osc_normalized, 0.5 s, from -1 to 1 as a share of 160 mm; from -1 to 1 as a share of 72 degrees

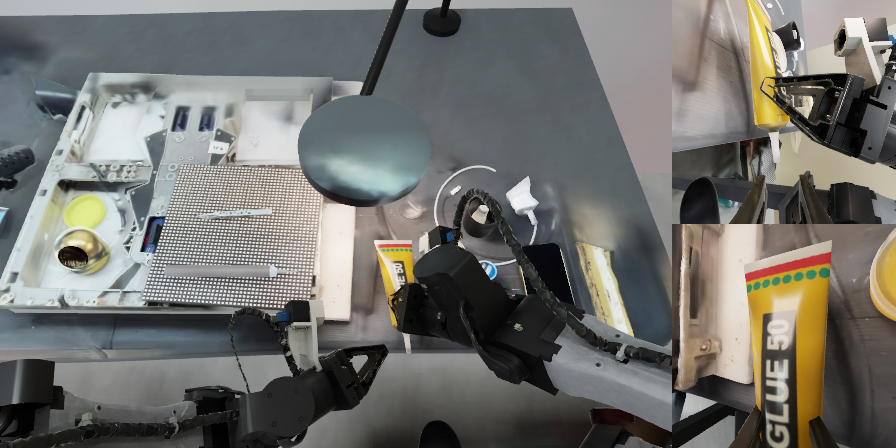R 227 -80 67, 44 41 -80, 3 -89 -45, 27. L 145 -35 92, 55 -77 -32, -7 -42 90, 24. Camera -1 4 710, 49 2 -87, 1 -100 -2

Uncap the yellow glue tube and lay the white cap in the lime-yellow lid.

[0.003, 0.001, 0.005, 0.004, -0.001, 0.003, 1.00, 0.000, 0.000, 0.000, 0.000, 0.000, 0.000, 0.49]
